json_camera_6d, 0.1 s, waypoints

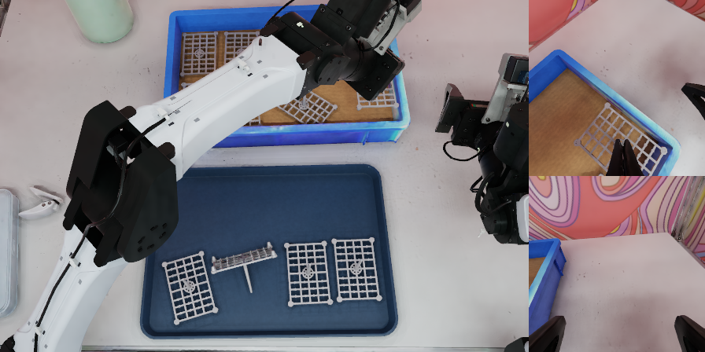R 338 -127 729, 13 -74 66, 99 12 -6, 96. L 175 -169 720, 56 -12 82, 64 69 -34, 3. Camera 725, -3 -41 -91
{"right": {"position": [0.338, -0.127, 0.729], "rotation": [0.035, -0.665, -0.746, 0.991, 0.118, -0.058], "gripper": 0.096}, "left": {"position": [0.175, -0.169, 0.720], "rotation": [0.526, -0.710, -0.468, 0.637, 0.693, -0.337], "gripper": 0.003}}

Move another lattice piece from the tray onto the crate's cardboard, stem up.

{"right": {"position": [0.338, -0.127, 0.729], "rotation": [0.035, -0.664, -0.747, 0.991, 0.118, -0.059], "gripper": 0.096}, "left": {"position": [0.175, -0.161, 0.740], "rotation": [0.527, -0.710, -0.467, 0.638, 0.694, -0.335], "gripper": 0.000}}
